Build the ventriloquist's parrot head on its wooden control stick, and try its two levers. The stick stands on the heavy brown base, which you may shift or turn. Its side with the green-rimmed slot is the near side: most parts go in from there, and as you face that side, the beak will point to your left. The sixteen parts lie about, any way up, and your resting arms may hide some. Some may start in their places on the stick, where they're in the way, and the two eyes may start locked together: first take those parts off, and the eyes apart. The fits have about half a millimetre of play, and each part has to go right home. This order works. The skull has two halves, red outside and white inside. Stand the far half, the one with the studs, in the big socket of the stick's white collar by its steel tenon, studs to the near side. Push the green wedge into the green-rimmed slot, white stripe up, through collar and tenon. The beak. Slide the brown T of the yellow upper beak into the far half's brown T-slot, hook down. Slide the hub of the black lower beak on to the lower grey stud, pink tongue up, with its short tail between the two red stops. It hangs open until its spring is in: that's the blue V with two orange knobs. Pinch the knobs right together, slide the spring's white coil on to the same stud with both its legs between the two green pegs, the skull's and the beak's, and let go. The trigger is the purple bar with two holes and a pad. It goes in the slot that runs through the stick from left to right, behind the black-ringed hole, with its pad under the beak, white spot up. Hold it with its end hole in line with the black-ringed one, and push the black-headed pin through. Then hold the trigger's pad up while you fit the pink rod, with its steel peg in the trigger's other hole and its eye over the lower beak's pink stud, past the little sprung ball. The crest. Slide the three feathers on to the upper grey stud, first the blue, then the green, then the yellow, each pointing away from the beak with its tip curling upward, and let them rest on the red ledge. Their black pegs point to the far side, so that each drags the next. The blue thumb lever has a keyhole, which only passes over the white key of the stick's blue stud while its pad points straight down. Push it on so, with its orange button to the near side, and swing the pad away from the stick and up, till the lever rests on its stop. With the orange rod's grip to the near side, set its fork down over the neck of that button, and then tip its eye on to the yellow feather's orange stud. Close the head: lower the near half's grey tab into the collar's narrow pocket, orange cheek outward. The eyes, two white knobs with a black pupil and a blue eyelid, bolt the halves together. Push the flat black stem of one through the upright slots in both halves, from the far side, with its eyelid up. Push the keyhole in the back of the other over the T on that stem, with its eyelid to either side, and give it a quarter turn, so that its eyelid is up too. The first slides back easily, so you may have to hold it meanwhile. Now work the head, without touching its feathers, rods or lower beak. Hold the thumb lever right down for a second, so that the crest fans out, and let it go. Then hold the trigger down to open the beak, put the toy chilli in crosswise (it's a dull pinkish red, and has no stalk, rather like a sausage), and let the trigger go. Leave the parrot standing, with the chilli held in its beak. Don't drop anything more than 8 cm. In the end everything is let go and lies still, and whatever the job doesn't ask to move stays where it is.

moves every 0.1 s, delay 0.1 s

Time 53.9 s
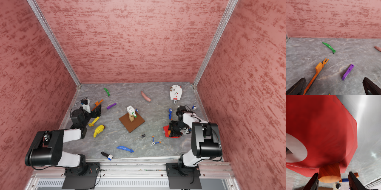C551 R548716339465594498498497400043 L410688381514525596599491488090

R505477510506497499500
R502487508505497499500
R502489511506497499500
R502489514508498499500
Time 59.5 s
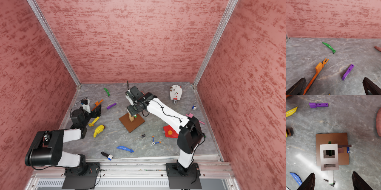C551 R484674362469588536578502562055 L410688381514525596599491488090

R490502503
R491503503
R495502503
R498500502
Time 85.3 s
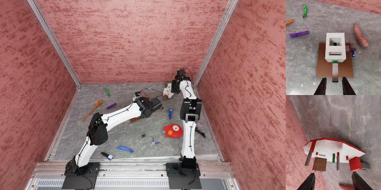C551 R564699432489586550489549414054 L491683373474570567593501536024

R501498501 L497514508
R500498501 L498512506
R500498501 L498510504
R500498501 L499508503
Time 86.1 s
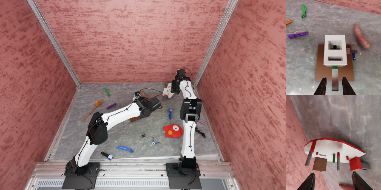C551 R564699432489586550489549414054 L490685375474569567593501536024

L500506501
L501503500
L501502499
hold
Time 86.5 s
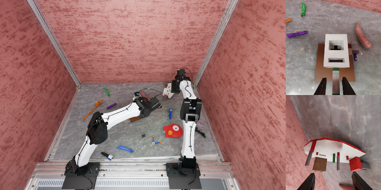C551 R564699432489586550489549414054 L490686376474570566593501536024

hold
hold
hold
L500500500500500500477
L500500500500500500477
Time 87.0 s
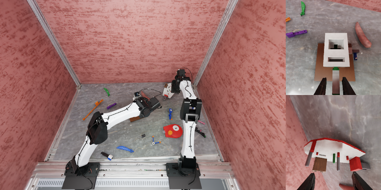C551 R564699432489586550489549414054 L490687376475571566593500536017

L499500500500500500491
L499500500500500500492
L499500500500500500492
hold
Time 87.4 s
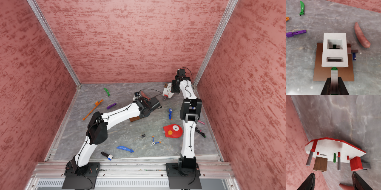C551 R564699432489586551489550414054 L490687376475571566593500536010

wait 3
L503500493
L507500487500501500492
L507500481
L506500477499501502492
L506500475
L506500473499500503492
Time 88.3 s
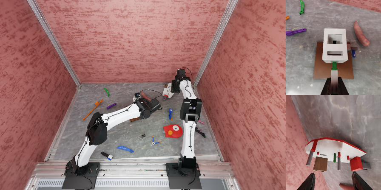C551 R564698432489586551489550414054 L491687373475571567594499535010

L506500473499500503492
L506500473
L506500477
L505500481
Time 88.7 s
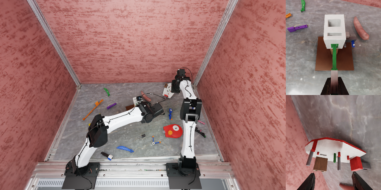C551 R564698432489586551489550414054 L493687367475570566594501534009

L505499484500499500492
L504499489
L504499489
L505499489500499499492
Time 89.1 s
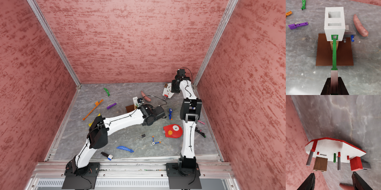C551 R564698432489586551489550414054 L495687363475570566594501534009

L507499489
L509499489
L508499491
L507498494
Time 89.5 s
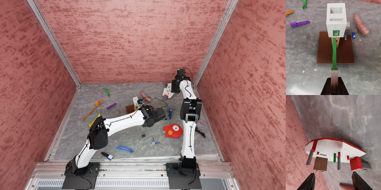C551 R564698432489586551489550414054 L495687361474571566594502535009

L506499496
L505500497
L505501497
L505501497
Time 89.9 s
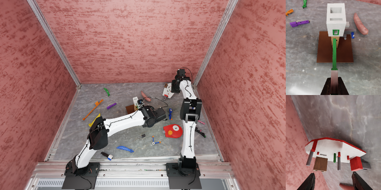C551 R564698432489586551489550414054 L495686360475571566594501535009

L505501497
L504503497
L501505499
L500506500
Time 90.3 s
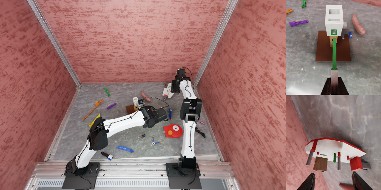C551 R564698432489586551489550414054 L497685359476571567594499535009

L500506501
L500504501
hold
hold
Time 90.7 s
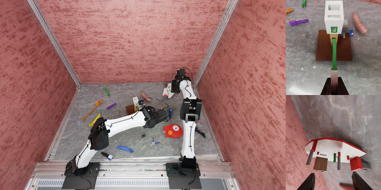C551 R564698432489586551489550414054 L497686359475571566594500535009

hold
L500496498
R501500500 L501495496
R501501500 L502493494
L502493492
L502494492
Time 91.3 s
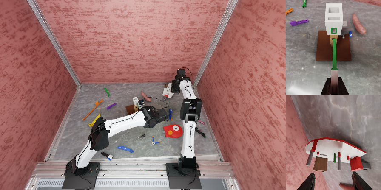C551 R564698432489586551489550414054 L497684358475571566594499535009

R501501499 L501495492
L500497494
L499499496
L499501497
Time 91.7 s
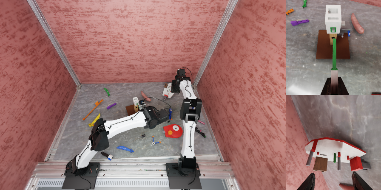C551 R564698432489586551489550414054 L498683356476571566594499535009

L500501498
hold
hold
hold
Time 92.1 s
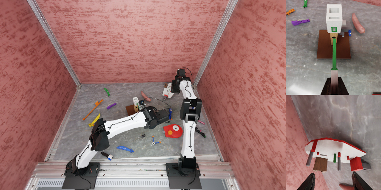C551 R564699432489586551490550414054 L498683356475571566594500535009

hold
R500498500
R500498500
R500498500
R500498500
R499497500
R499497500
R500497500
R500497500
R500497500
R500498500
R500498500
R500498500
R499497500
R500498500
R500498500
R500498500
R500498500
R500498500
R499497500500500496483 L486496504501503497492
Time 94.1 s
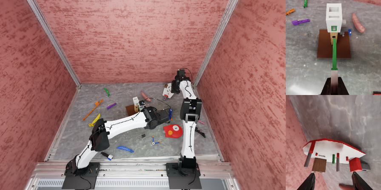C551 R564700432489586550490549414054 L498683356475571566594500535009

R499497499500499492483 L472493507501507494492
R500496499500498492490 L471489507501508493492
R498496499500497490500 L472475512501510487492
R498496498499497489500 L476473512501512485492
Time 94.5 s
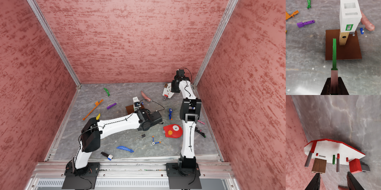C551 R564699432492586550493550414038 L488684356476571567595503531009

R499497498499498489500 L477483506499513489492
R499496498499498488500 L477486504497515490492
R500494499500497488500 L477487503496518490492
R501493500500497488500 L476489501496518491492
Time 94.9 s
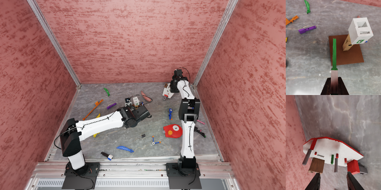C551 R563700432499587549500549413038 L477680357486573567597497523009

R500492500500498488500 L473487500496518492492
R500492500500498488500 L474487498497519493492
R500492500500498488500 L470491496496519495492
R501493500500498491500 L483493497497516496492
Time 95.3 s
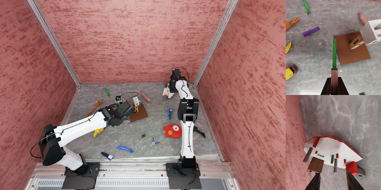C551 R562699432505587549507549413038 L463677357496576565599495511009

R502493501501498491500 L484492496497517495492
R502492501501498490500 L481493496497519494492
R501492502501498489500 L471494494496519494492
R498491502501497487500 L470488497499517495492
